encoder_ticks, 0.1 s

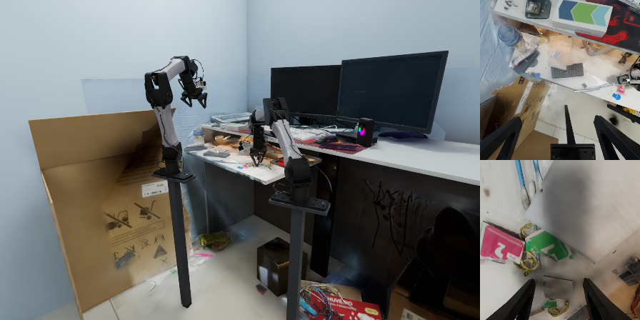R joints 43 141 121 -68 1 -55, 355 20 13, 2 1 -100, 99 14 2, 63. L joints 12 77 99 -83 6 12, 282 354 317, 48 2 -88, -2 -100 -3, 92. Camera -828 -527 450, 83 46 -31, 48 -88 -2
2534,3658,3425,1278,2057,1418,63,2181,2924,3176,1103,2113,2184,92

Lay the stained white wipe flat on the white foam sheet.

2533,3652,3427,1254,2058,1429,64,2181,2924,3176,1103,2113,2184,92
